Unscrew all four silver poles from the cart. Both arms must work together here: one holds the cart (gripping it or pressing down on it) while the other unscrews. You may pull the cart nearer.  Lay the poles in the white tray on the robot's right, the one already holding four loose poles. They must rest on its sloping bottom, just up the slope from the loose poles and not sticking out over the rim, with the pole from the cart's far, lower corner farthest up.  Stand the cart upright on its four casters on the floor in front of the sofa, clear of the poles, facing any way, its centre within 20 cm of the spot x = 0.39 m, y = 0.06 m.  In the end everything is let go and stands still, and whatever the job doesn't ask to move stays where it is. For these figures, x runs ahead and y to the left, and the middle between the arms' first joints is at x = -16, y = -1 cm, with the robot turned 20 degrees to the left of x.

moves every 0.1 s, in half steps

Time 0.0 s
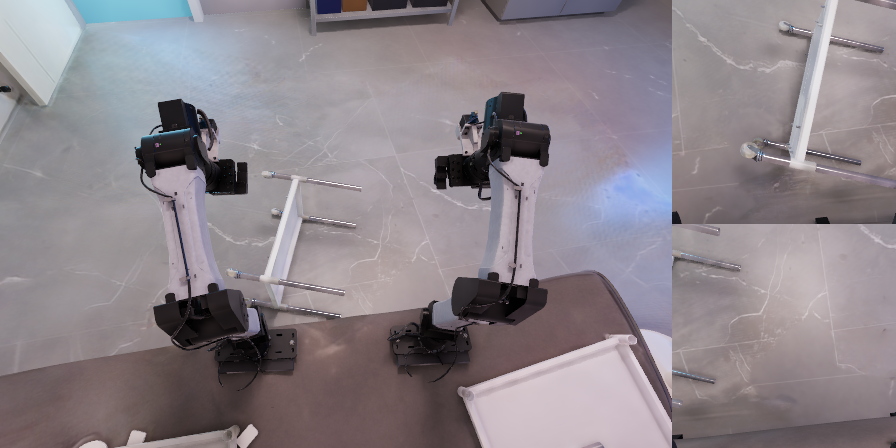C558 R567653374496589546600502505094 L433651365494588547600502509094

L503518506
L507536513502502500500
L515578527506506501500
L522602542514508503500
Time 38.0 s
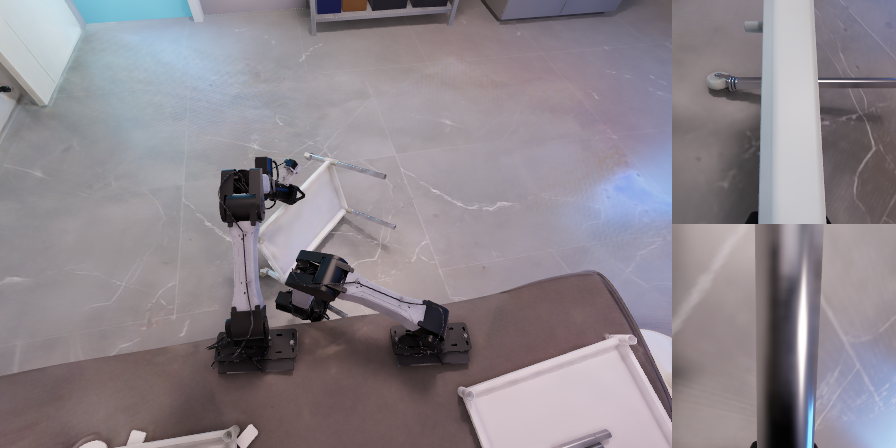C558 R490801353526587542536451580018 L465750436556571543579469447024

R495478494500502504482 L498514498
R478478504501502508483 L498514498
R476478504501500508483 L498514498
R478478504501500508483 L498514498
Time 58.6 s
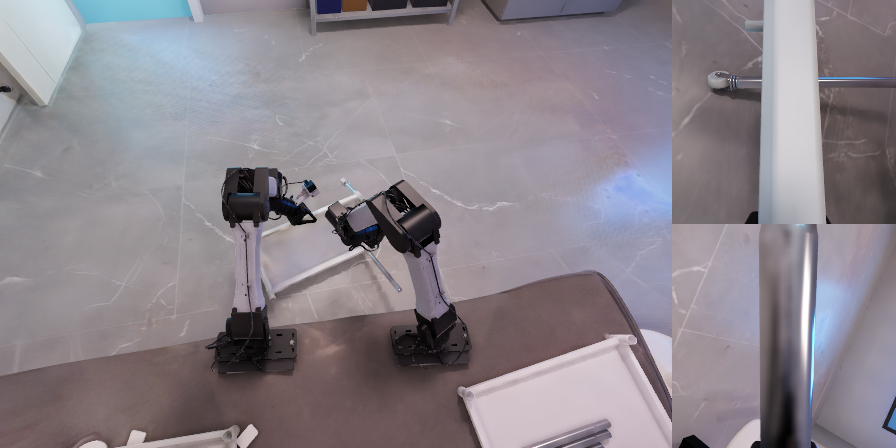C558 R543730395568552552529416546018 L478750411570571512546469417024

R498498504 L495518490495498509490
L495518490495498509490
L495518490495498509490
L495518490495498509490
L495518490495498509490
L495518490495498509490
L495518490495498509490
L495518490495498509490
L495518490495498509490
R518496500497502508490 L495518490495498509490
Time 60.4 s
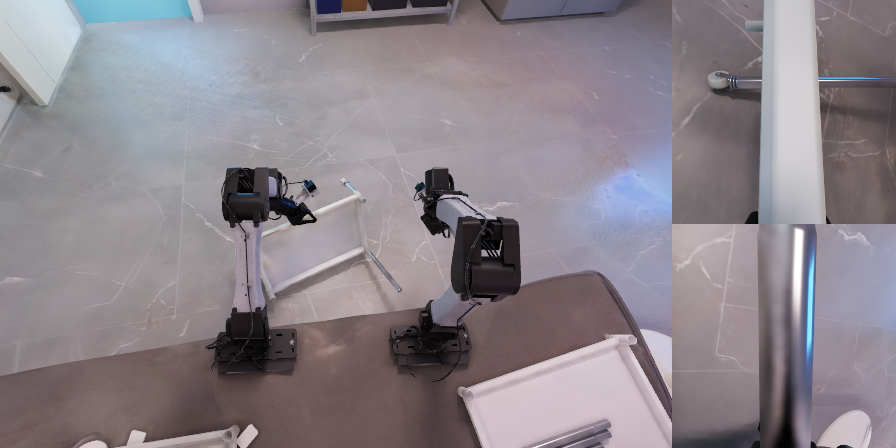C558 R586714385540585535580450532018 L478750411570571512546469417024

R583492400499506578490 L495518490495498509490
R574494393505512574490 L495518490495498509490
R570490391510516567490 L495518490495498509490
R566482393518522559490 L495518490495498509490
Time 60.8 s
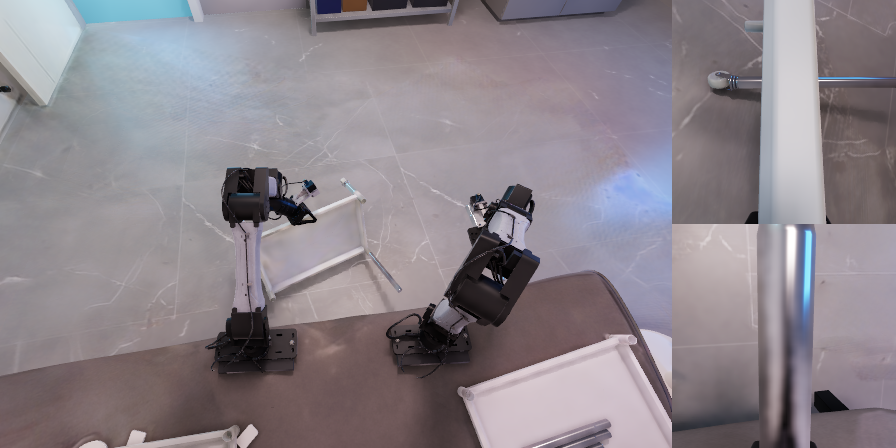C558 R607713365518594530597478512018 L478750411570571512546469417024

R567472399525528548490 L495518490495498509490
R564472394526534538490 L495518490495498509490
R562476390525540532490 L495518490495498509490
R557484382520546522490 L495518490495498509490
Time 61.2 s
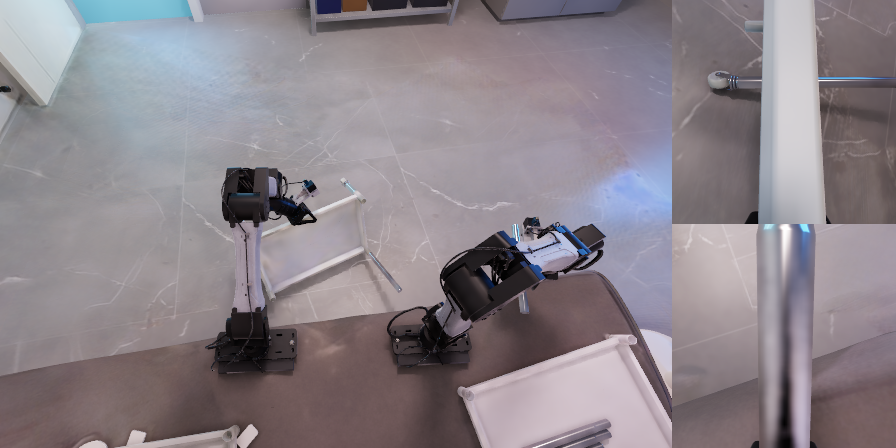C558 R623709342514593534598493481018 L478750411570571512546469417024

R555490378518550518490 L495518490495498509490
R538496370515556513490 L495518490495498509490
R527498363515560509490 L495518490495498509490
R509498357513564505490 L495518490495498509490
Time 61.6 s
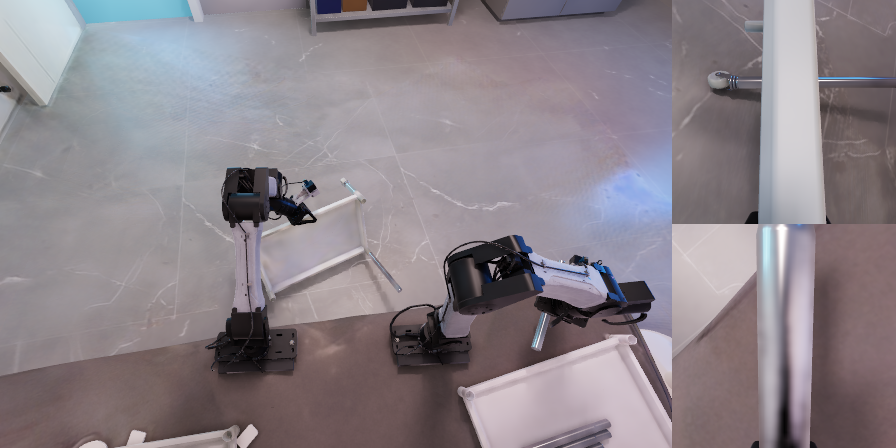C558 R632708316523593530584497446018 L478750411570571512546469417024

R494496354512566503490 L495518490495498509490
R474496356512566501490 L495518490495498509490
R458500357512568501490 L495518490495498509490
R443516365512566501490 L495518490495498509490
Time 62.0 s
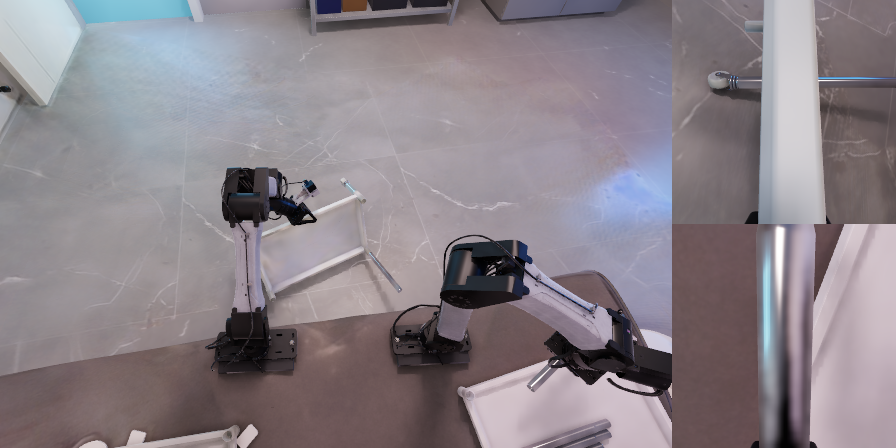C558 R629706286534592518555496417018 L478750411570571512546469417024

R437526369512566501490 L495518490495498509490
R455564384514548499490 L495518490495498509490
R482594391512532495490 L495518490495498509490
R514624410510512495490 L495518490495498509490
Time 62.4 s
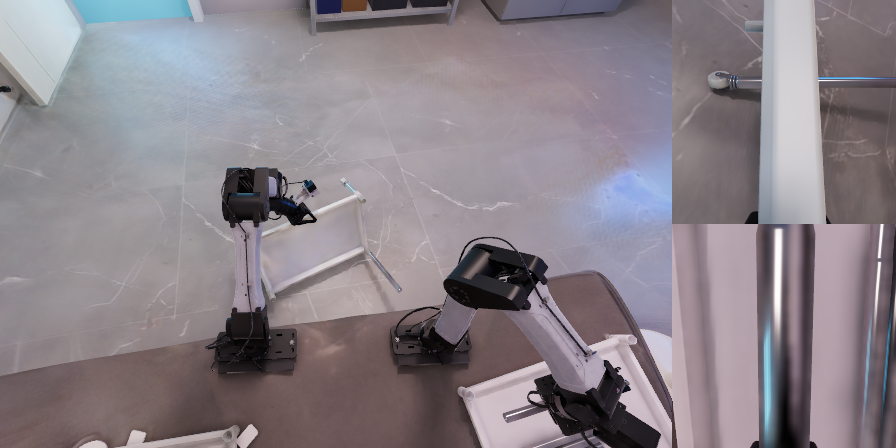C558 R620716263535593510526500403018 L478750411570571512546469417024

R531634421507500491490 L495518490495498509490
R537606448503494488490 L495518490495498509490
R533580469500492484490 L495518490495498509490
R525540488499494484490 L495518490495498509490
